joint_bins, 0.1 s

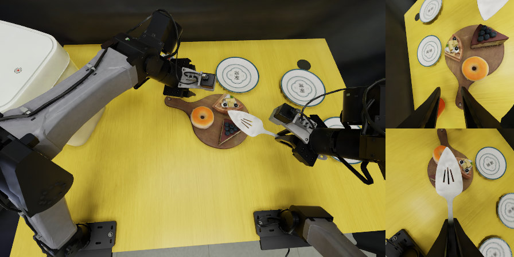R joints -5 58 55 -65 -21 -56, 223 -262 171, 37 34 -86, 80 -59 11, 11. L joints -34 122 111 -47 25 72, 402 -40 152, 16 -60 -79, -89 26 -38, 41. Camera 94 -5 612, 35 -5 -93, -6 -100 3

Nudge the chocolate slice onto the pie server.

113 136 133 120 128 105 0 122 123 116 136 125 124 110
